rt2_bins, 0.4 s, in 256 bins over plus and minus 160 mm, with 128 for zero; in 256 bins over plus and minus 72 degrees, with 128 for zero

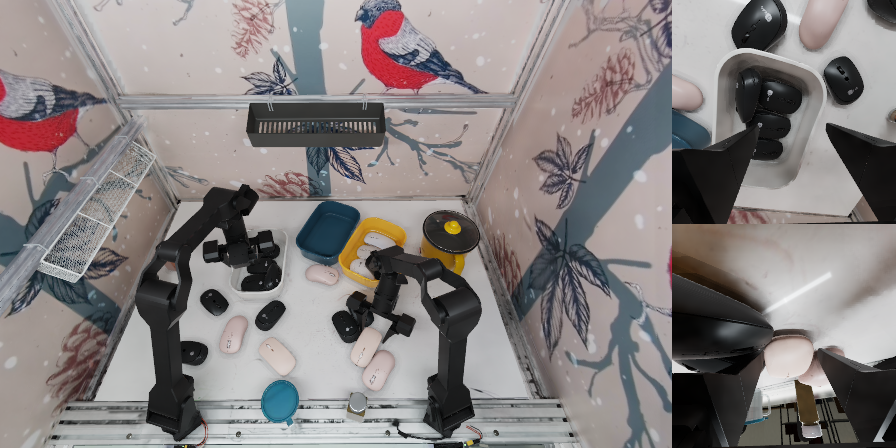R 199 -160 21, -47 23 -85, -51 -86 6, 63. L 381 212 120, -3 4 -100, -27 96 5, 77. Camera -135 -55 878, 65 0 -76, -1 -100 0

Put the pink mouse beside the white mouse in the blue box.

0 129 129 144 128 128 128 128 89 202 106 122 136 175 35
